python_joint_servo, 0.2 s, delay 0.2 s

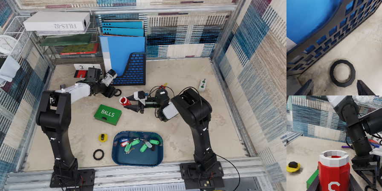R joints 30 121 49 79 -58 -5, 318 43 141, 3 100 5, 98 -4 18, 40. L joints -13 115 76 -12 19 24, 480 135 56, 49 -45 -74, -69 -73 -1, 66. Camera -148 -19 889, 56 -3 -83, -6 -100 0
right.servo_j([0.520, 2.105, 0.850, 1.378, -1.015, -0.090])
right.gripper.move(0.040)
left.servo_j([-0.234, 2.010, 1.323, -0.211, 0.326, 0.420])
left.gripper.move(0.066)

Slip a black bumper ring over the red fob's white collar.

right.gripper.move(0.000)
left.servo_j([-0.379, 1.935, 1.196, -0.087, -0.009, 0.006])
left.gripper.move(0.068)
